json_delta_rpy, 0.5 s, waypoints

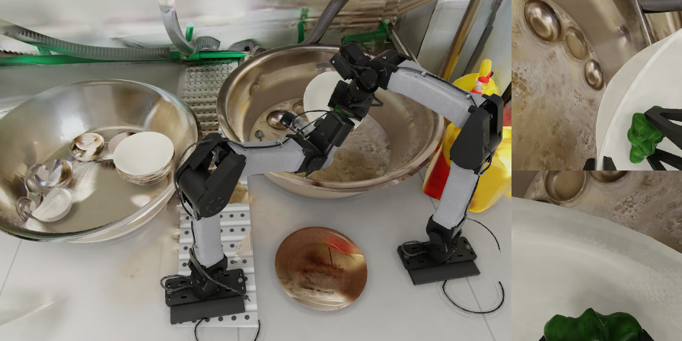R 360 -120 240, 51 1 -86, -47 -83 -29, 53. L 302 -43 227, 87 -28 -41, 22 -53 82, 6. Camera -436 254 944, 65 -11 -75, -16 -99 0

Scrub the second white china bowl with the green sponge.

{"right": {"position": {"x": -8.0, "y": 65.0, "z": -18.1}, "rotation": {"roll": 6.8, "pitch": 2.2, "yaw": 4.5}, "grip": 0.54}, "left": {"position": {"x": 7.2, "y": 3.9, "z": 9.3}, "rotation": {"roll": -2.4, "pitch": -1.1, "yaw": 2.2}, "grip": 0.00}}
